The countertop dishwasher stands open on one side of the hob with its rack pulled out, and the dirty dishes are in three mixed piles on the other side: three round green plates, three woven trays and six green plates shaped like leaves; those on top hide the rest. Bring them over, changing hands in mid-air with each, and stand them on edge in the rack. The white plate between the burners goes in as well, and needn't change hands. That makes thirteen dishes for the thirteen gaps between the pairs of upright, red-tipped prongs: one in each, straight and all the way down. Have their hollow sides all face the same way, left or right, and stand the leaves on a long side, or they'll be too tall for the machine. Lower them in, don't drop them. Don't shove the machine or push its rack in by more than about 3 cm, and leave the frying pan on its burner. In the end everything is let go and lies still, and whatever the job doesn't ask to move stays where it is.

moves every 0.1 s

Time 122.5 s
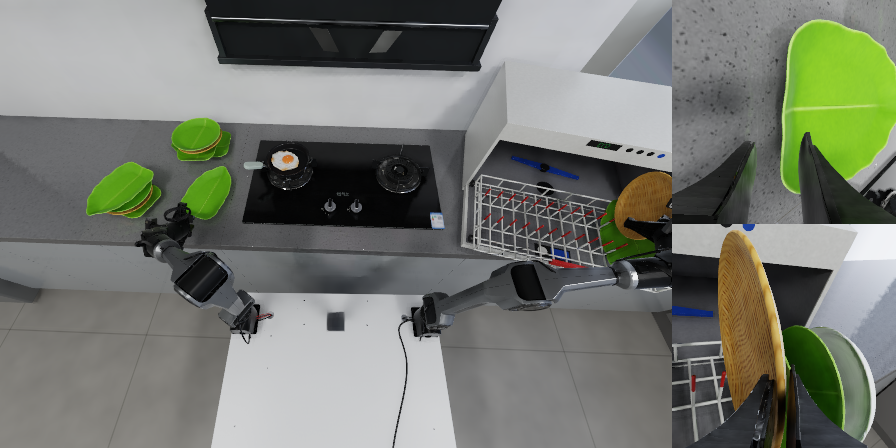C561 R699643333564536568577474441007 L380707369495572569520433571026

R501495499504501500494
R500495499504501500494
R500495499504501500494
R500495499504501500494
R500495499504501500494
R500495499504501500494
R500495499503501500494
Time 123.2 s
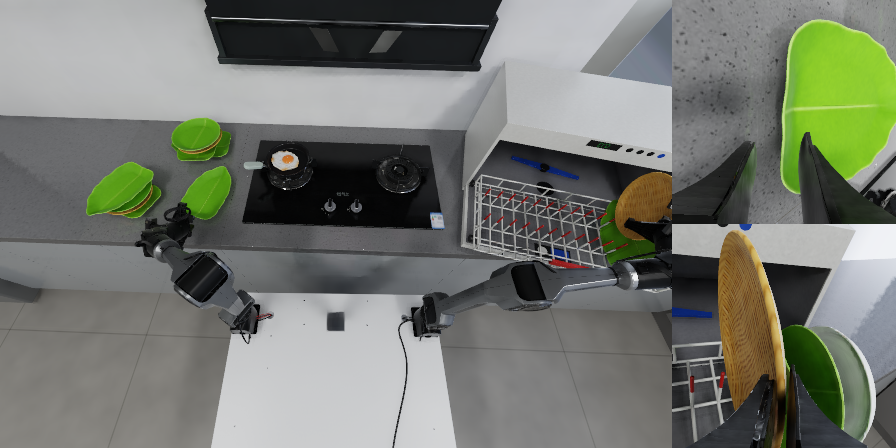C561 R700643332564535568576475440007 L380707369495572569520433571026

R499494500
R498495501
R498495501
R504507500497501500494 L497504513501500501500
R510519500492502500494 L494509525502499501500
R510525501492502502494 L494511526
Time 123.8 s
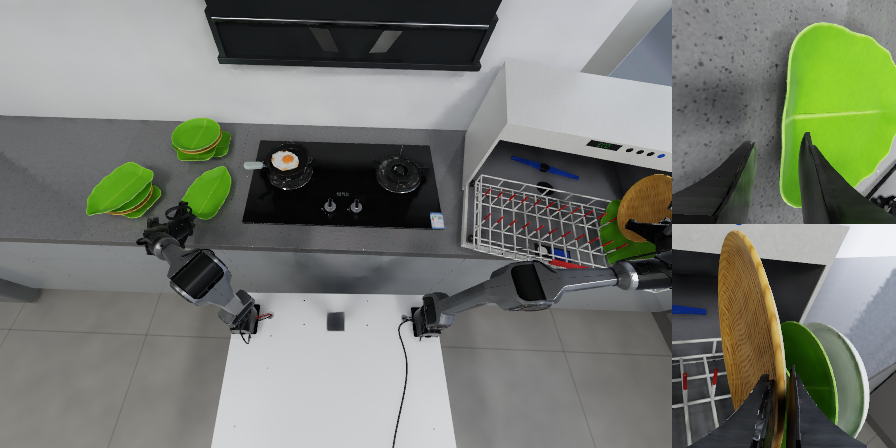C561 R701645331566537565575473440007 L379710373495572569518432571026

R510529503493501504494 L495508521
R507528505495500506494 L496505516
R506526505496500507494 L497504515
R506527505496500507494 L498504515
R506530505496500507494 L499504515501502502500
